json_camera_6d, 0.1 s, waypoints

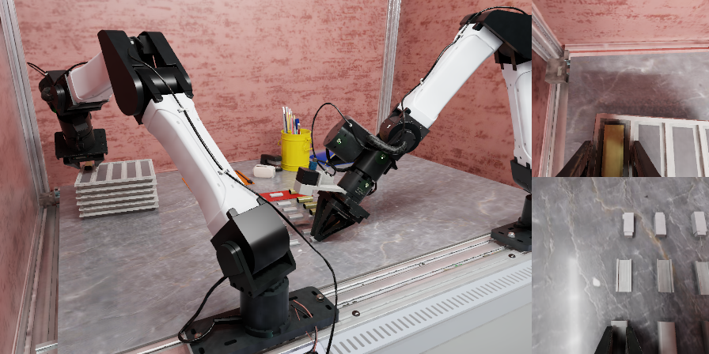R 103 109 739, -60 80 4, -32 -29 90, 13. L -423 -33 900, -25 49 84, 93 -13 35, 37. Camera 360, 0 -95 -32
{"right": {"position": [0.103, 0.109, 0.739], "rotation": [-0.736, -0.526, -0.426, -0.318, -0.287, 0.904], "gripper": 0.013}, "left": {"position": [-0.423, -0.033, 0.900], "rotation": [-0.280, -0.862, 0.422, 0.928, -0.130, 0.350], "gripper": 0.037}}

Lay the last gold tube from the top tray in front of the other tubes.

{"right": {"position": [0.104, 0.110, 0.743], "rotation": [-0.737, -0.533, -0.416, -0.291, -0.305, 0.907], "gripper": 0.007}, "left": {"position": [-0.425, -0.040, 0.902], "rotation": [-0.263, -0.880, 0.396, 0.927, -0.117, 0.357], "gripper": 0.038}}
